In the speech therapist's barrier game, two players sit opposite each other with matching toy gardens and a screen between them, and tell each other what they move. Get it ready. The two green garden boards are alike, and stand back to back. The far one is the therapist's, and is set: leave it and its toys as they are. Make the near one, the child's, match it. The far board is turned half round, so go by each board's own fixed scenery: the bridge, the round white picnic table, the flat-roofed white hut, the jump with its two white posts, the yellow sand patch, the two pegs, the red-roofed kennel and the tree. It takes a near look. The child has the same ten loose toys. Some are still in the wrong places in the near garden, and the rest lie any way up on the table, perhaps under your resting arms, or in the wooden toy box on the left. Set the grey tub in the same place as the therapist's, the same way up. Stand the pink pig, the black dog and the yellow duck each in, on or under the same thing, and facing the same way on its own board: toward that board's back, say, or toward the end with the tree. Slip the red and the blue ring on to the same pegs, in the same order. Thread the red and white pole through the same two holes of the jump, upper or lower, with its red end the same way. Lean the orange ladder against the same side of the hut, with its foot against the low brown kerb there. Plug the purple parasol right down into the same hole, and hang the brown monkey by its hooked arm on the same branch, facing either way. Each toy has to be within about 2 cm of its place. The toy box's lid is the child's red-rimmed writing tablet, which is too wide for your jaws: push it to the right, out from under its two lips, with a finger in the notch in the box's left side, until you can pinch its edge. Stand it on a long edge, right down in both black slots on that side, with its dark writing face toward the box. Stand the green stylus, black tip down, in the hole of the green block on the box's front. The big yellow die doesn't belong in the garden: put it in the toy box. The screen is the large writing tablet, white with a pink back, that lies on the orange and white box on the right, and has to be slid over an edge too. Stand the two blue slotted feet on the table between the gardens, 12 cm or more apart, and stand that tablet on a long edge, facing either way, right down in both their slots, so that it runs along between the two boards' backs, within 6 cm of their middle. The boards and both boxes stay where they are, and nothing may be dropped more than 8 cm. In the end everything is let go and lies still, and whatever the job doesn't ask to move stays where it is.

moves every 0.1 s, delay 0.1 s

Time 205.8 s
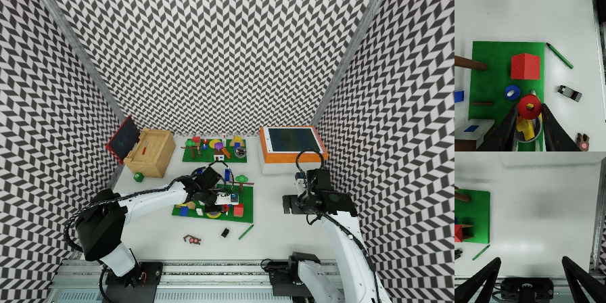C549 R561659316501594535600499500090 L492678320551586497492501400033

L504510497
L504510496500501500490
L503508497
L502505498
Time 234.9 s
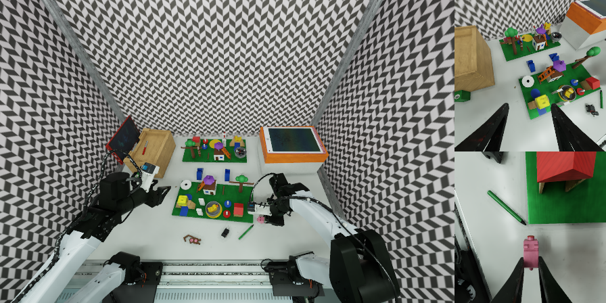C549 R533683309472596497511507599019 L430644331537560571590495457062

R478497524507499508490
R479498520506500507490
R481498517505500506490
R483497516505501506490
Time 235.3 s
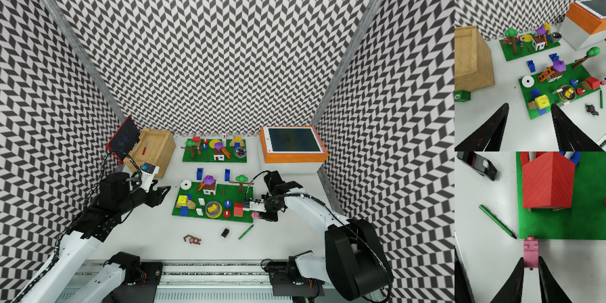C549 R529684314468595500509503600019 L430644331537559571590495457062

R486497514504501505490
R487496514504501505490
R487496513504501505490
R487497513503500505490
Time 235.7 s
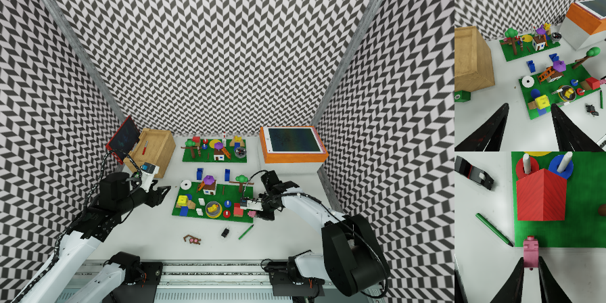C549 R525685315465594501509502600019 L430644331537559571590495457062

R489496512503500504490
R491496510503500503490
R493494508503500503490
R494494508503500503490
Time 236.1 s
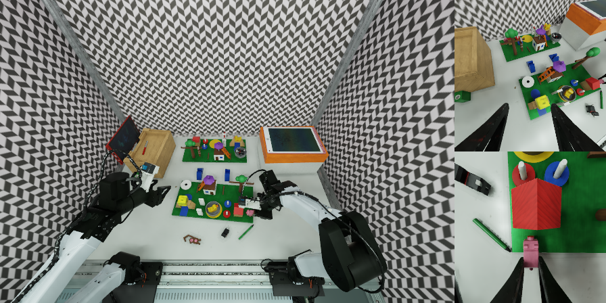C549 R523686317464593502510502599019 L430643332537559571590495457062

R495494507503500502490
R495494507503499502490
R496495506503499502490
R497496504
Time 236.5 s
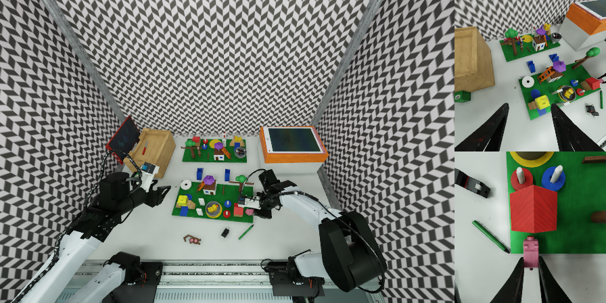C549 R522685318463593503510501599019 L430643332537559571590495457062

R499498502
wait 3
R501506500500500499490
R501513499
R497512501500501499490
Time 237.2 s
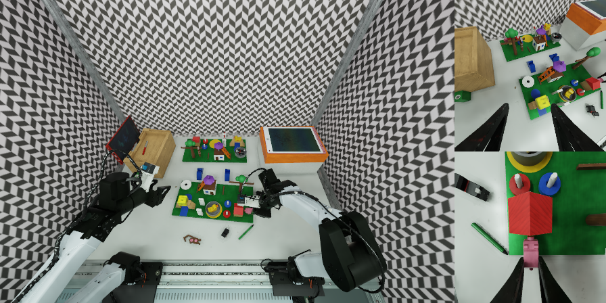C549 R521685319461592505510499599019 L430644332537559572590495457062

R494511500
R494510498498501498490
R495508497498502498490
R495506498499502497490
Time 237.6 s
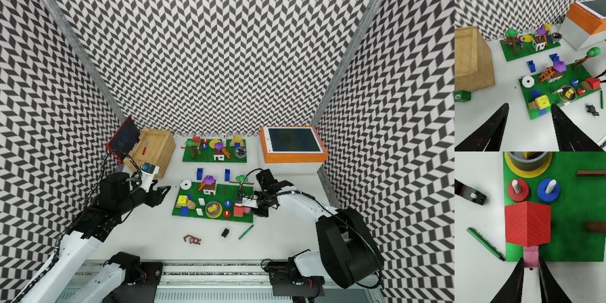C549 R519686320460592505509498600019 L430644332537559571590495457062

R496506499499502497490
R497506499499502497490
R499507501499503497490
R498506501499502497490
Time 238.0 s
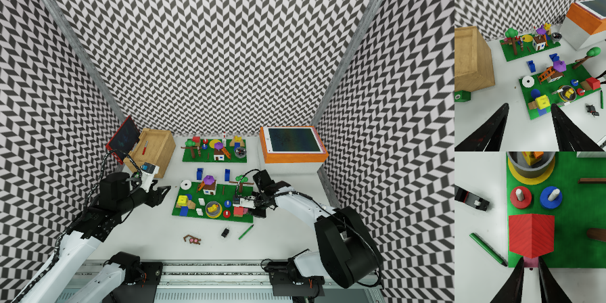C549 R516686319460591505509499600019 L430644332537559571590495457062

R497506500498501498490
R499506501
R501505501
R502504501
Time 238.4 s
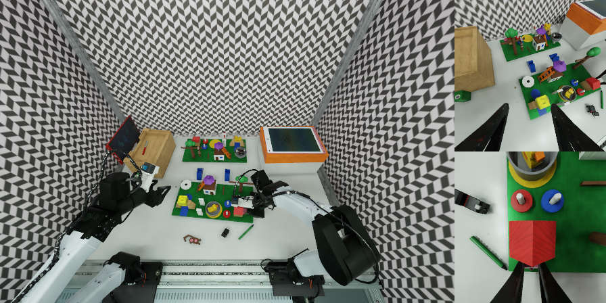C549 R515687319460591504508500600019 L430644332537559571590495457062

R502504500
R502504500
R502504500
R502504500
R502503500
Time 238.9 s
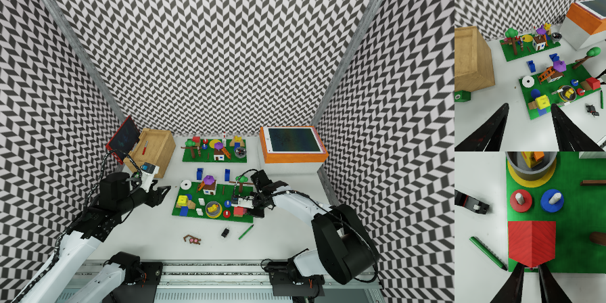C549 R515687319460592503509500600019 L430644332537559571590495457062

R502503500
R503503500
R503503500
R503503500
R503503500
R501501500500500499522
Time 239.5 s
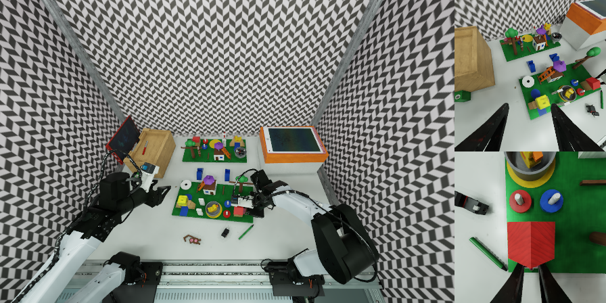C549 R515687319460592503509500600019 L430644332537559571590495457062

R500500500500500500522
R509486492497499500516
R516471484495498500500
R521460484497497498500
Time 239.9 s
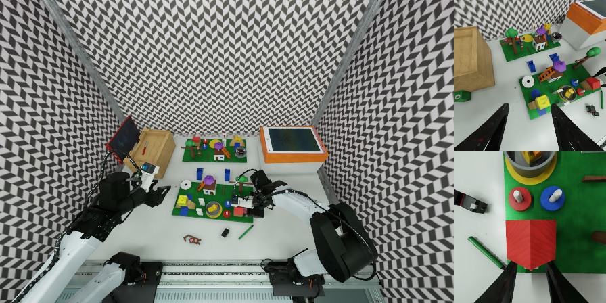C549 R515687319461592503509501600040 L430644332537559571590495457062

R523456486499496497500
R519466484500490491500
R516478482499486486500
R510489479499482483500
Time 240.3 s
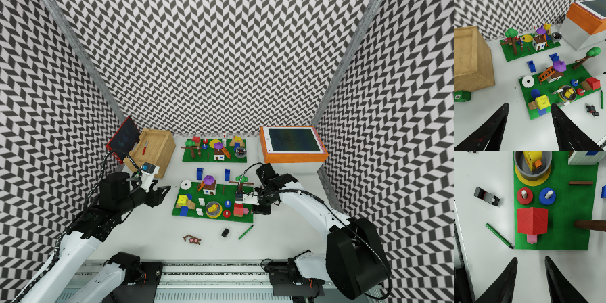C549 R520675318466594503506499600040 L430644332537559571590495457062

R505495477500481482500
R503497477500480481500
R503496478501481481500
R504494480502481482500
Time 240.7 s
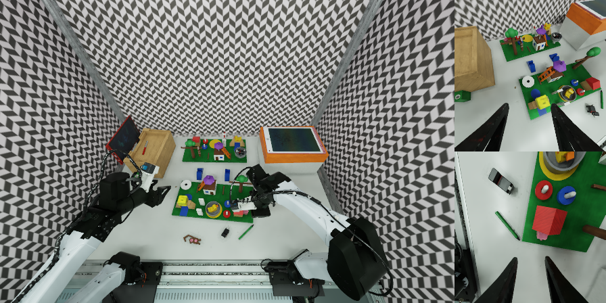C549 R520673313482598499486498599040 L430644332537559571590495457062

R504493480503481483500
R505494481503481483500
R504495483504481483500
R506501482504481482500
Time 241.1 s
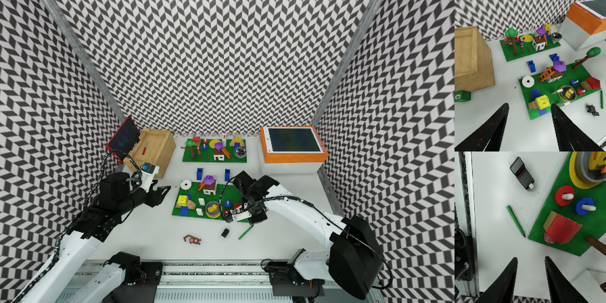C549 R518672308495600502469497595040 L430644332537559571590495457062

R509506481504481482500
R507510483505481484500
R506512485504483486500
R506511489503487490500
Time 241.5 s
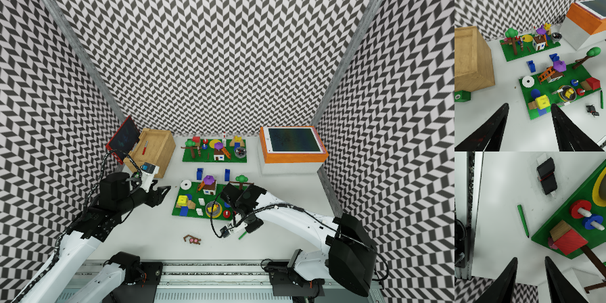C549 R516673303509599508450497586040 L430644332537559571590495457062

R505511495503491493500
R505511497502493495500
R505511497502494496500
R504511497501495496500
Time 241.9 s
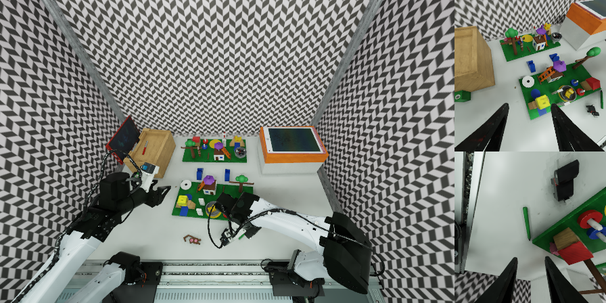C549 R515677301515598514440498580040 L430644332537559571590495457062

R504510497501495496500
R504510497501495496500
R505510496500495496500
R506507496500496497500
